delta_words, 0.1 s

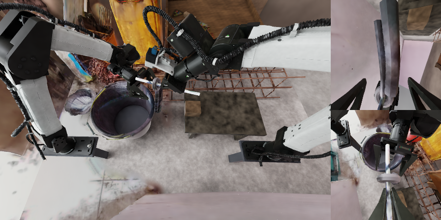R -11 383 285, -58 79 17, 29 0 96, 12. L -61 452 307, 81 22 -54, 52 14 84, 85. Camera 872, -1 90 43, 100 1 0

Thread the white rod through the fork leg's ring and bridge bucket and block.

R left 8 up 13 away 4 tipaway 2 tipleft 3 close 12 L open 1
